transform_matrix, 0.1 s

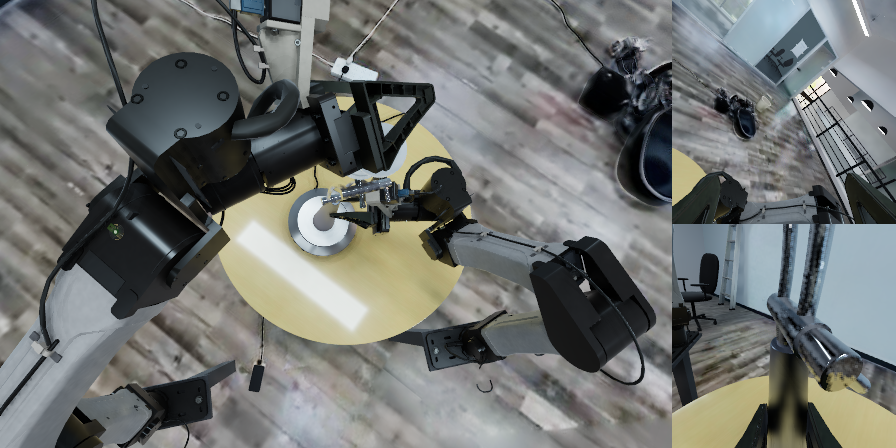R 289 -64 189, 14 99 -1, 98 -14 14, 27. L 287 -90 500, 35 -94 -3, -62 -25 74, 92. Camera 97 21 775, 26 -13 -96, -18 -98 8
right matrix: -0.140 0.980 0.140 0.289 0.029 -0.138 0.990 -0.064 0.990 0.142 -0.009 0.189; gripper: 0.027
left matrix: 0.702 -0.622 0.346 0.287 0.239 -0.252 -0.938 -0.090 0.671 0.741 -0.028 0.500; gripper: 0.092

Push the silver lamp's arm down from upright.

right matrix: -0.010 0.971 0.240 0.307 0.032 -0.239 0.970 -0.072 0.999 0.018 -0.029 0.184; gripper: 0.000
left matrix: 0.739 -0.639 0.215 0.221 0.158 -0.146 -0.976 -0.098 0.655 0.755 -0.007 0.503
